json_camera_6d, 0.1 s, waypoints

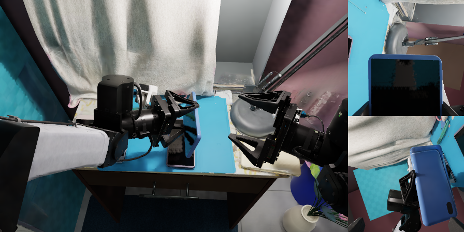R 131 5 486, -83 -36 42, -9 84 53, 94. L 33 3 568, 86 -11 50, 29 -70 -65, 74. Camera 581, -1 -59 -81
{"right": {"position": [0.131, 0.005, 0.486], "rotation": [0.546, -0.406, 0.732, -0.088, 0.842, 0.533], "gripper": 0.094}, "left": {"position": [0.033, 0.003, 0.568], "rotation": [-0.417, -0.703, 0.576, 0.287, -0.704, -0.650], "gripper": 0.074}}

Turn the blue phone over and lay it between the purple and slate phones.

{"right": {"position": [0.146, 0.035, 0.519], "rotation": [0.664, -0.126, 0.737, -0.110, 0.958, 0.263], "gripper": 0.095}, "left": {"position": [0.013, 0.003, 0.575], "rotation": [-0.472, -0.751, 0.461, 0.409, -0.650, -0.640], "gripper": 0.064}}
